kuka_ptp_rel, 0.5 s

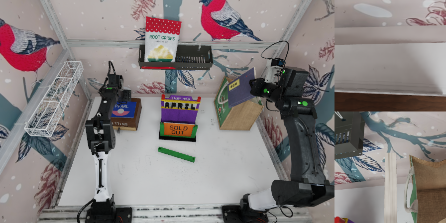R joints -6 84 105 -45 -15 10, 424 -316 432, 90 15 -40, 4 -96 -27, 8. L joints 1 140 131 -41 4 1, 633 309 133, 64 -6 -77, -4 -100 4, 80. Camera -128 72 919, 63 -3 -78, -2 -100 2

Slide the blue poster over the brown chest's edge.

R: PTP_REL {A1 -1.00, A2 9.71, A3 8.94, A4 4.41, A5 5.83, A6 -7.67}
R: GRIP(0.0)
L: PTP_REL {A1 -0.04, A2 4.46, A3 4.38, A4 -2.63, A5 -0.33, A6 0.49}
L: GRIP(79.9)
